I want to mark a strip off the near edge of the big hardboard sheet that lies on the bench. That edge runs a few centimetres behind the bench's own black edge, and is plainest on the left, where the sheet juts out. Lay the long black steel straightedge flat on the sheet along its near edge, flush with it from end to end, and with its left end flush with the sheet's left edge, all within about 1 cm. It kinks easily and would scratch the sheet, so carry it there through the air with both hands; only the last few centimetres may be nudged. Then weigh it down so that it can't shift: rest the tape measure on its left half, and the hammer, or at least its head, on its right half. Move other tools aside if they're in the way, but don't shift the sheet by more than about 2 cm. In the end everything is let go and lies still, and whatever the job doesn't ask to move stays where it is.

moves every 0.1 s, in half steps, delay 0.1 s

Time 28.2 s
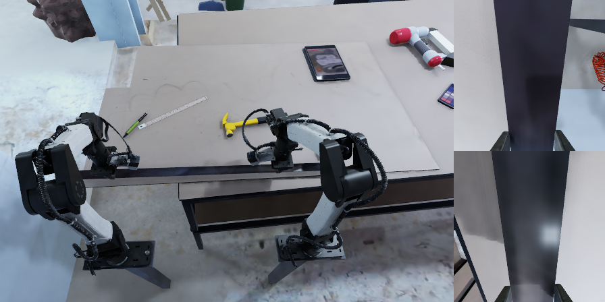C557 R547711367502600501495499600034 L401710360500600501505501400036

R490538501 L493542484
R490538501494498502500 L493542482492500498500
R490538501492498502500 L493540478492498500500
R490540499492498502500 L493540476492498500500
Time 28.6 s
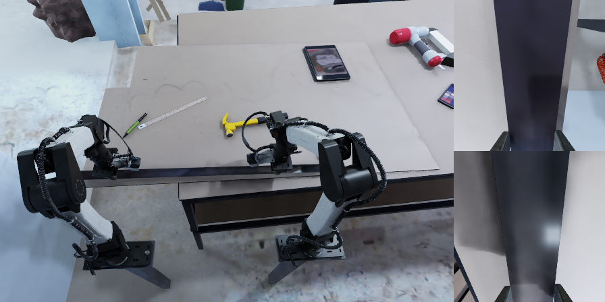C557 R547714367502600503496497600034 L401713361500600503504503400036

R492540496492498502500 L495538478490498501500
R492538496492498502500 L495536478490500501500
R492532496492498502500 L495530478490500501500
R492526496492498502500 L495524476490500501500
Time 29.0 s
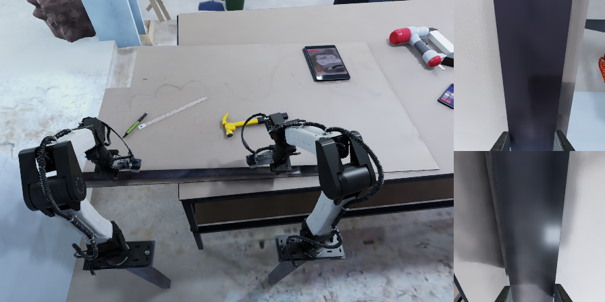C557 R547717368502600503496497600034 L401716361500600503504503400036

R492524494492498502500 L495522474490500501500
R492522494490498503500 L495520474490500501500
R492522492490498503500 L495518476490500501500
R492518494492498502500 L495512482492500500500
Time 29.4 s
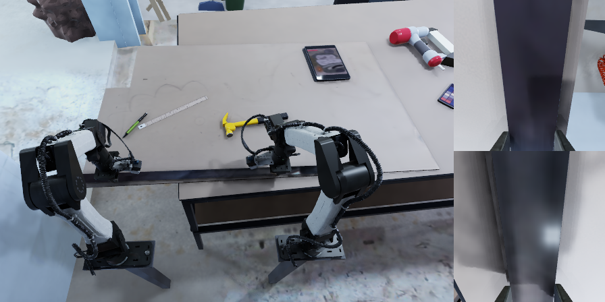C557 R547718367502600502495498600034 L401718360500600502505502400036

R494508500 L495504488
R496502502 L498500492
L500500494
R496500502 L500498494
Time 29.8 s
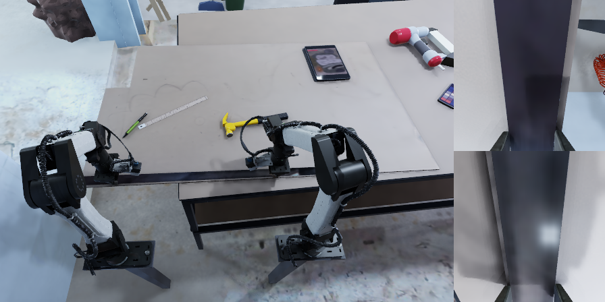C557 R546720367502600500494500600034 L400719359500600500506500400036

R496500502 L500500494
R496500502 L500498494
L500498494
R496500502 L500498496
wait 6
R498500500500500502518 L500498498498502500517
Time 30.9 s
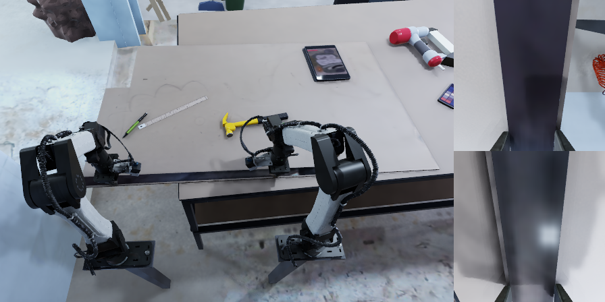C557 R546720367502600500494501600034 L400719359500600500506500400036

R498500500500500502518 L500498498498502500517
R500500500500500500512 L500498502500498500512
R504500498 L499498510
R506500498 L499498512504494502500
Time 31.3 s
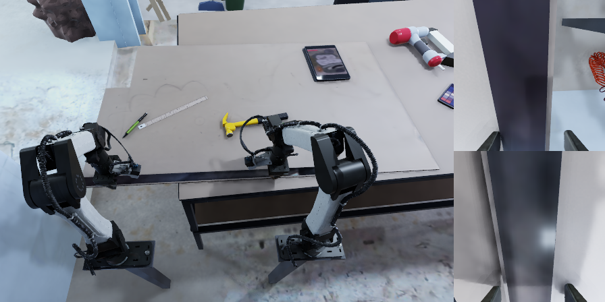C557 R545720367500600500495500600051 L400719357501600497503497400052

R506500498 L499498512506494502500
R506496498500500498512 L499496514504496502512
R504494498500498498512 L497492514504496502512
R504488500500498498507 L497486516504496502507
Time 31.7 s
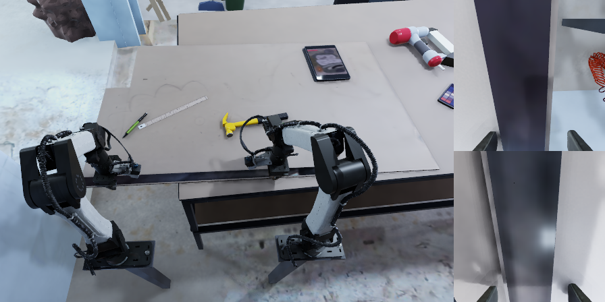C557 R545720367500600500495500600060 L400719357501600497504497400060

R504482502 L497480516
R504472502 L499474514
R506466498 L500468508
R507452490496498496500 L500462502
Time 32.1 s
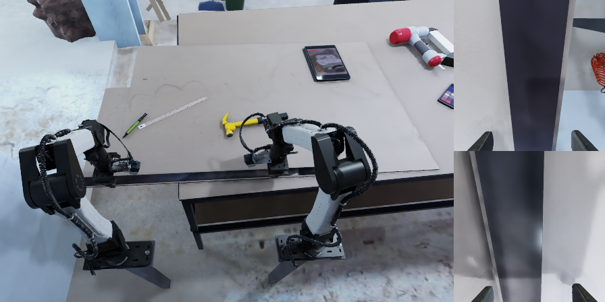C557 R544718370499600502495498600063 L399717359500600498505498400064

R509440485496498496500 L502456500
R508414494496498496500 L502444498
R504392502498496496500 L502432498
R495404526498494496500 L500428496502494500500
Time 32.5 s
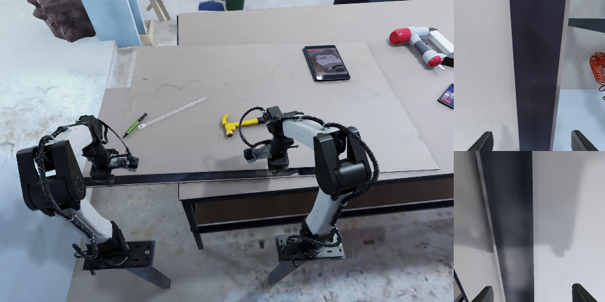C557 R544711372499600501495499600063 L399712360500600498506498400064

R492432538496492496500 L496430492500488500500
R490462543492490494500 L495436488498482498500
R488494545486488493500 L487440485498480498500
R487504549486488493500 L477444481498476498500
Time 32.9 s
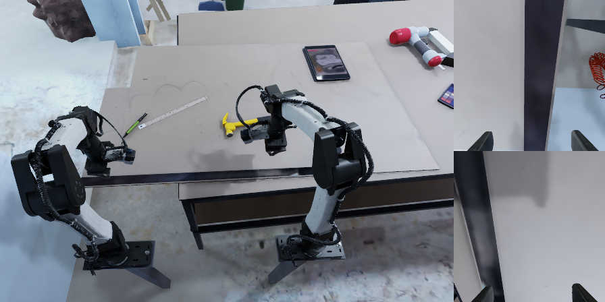C557 R540699383498600505493495600063 L398703361500600499510499401064

R487502553490488493500 L473444481498474498500
R485498557492486494500 L469446482500474500500
R485498557492486494500 L467450482500476500500
R485500555490486495500 L465454480500476500500
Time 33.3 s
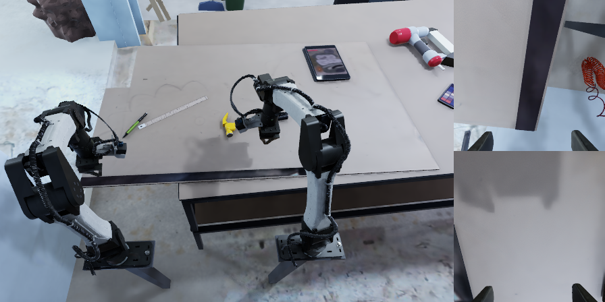C557 R536700397498600504490496599063 L393696359500600499523499403064

R487504553490488493500 L461456480500476500500
R487506551490488493500 L459458482500476500500
R487506549488488493500 L459462482500476498500
R490506543494488494500 L465468482498480498500
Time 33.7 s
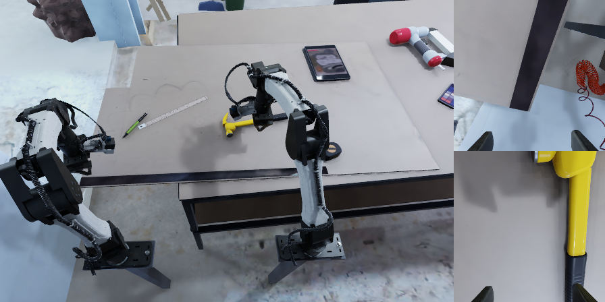C557 R531700412498600506486494599063 L386690357500600500535500406064

R496506530498488496500 L471476484498484498500
R501508512498490496500 L479484487496486498500
R501504514502490496500 L481488491496488496500
R499506512502492498500 L486492493496490496500
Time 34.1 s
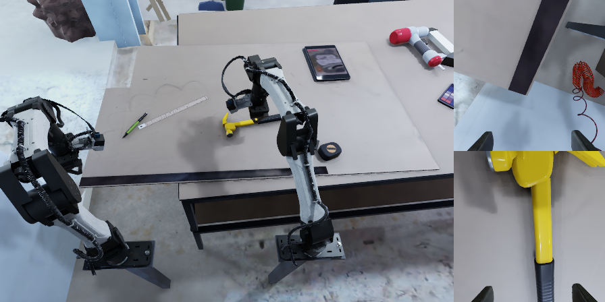C557 R528700421496599510483489598063 L381686355499600500543501410064

R501508510502492496500 L486496495496492496500
R501508510502492496500 L490500495496494496500
R501508512502494498500 L490500497496494496500
R503508512502494498500 L490498499498494498500
